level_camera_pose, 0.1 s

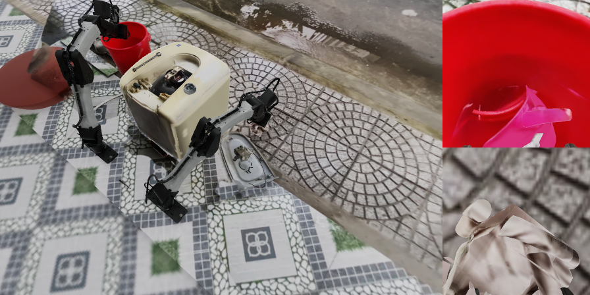R 196 899 671, 25 89 38, 84 -1 -54, 51. L -529 733 1124, 10 69 72, 99 0 -14, 60. Camera 983, 0 87 49, 100 0 0
R549725418525589538584499446051 L368683531510569572599500486060

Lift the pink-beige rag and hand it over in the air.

R546708416528585544584500446010
